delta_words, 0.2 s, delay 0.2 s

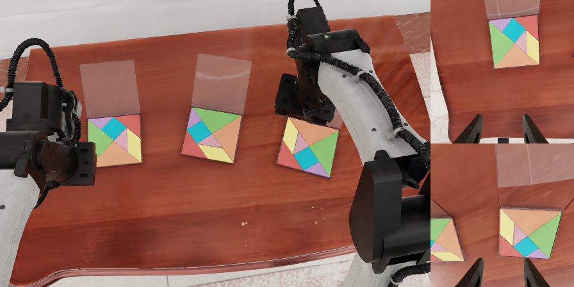R 157 757 368, -2 100 10, 97 4 -26, 45. L -237 715 249, 0 96 28, 100 0 0, 45. Camera 858, 0 93 38, 100 0 0

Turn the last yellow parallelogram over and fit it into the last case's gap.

done
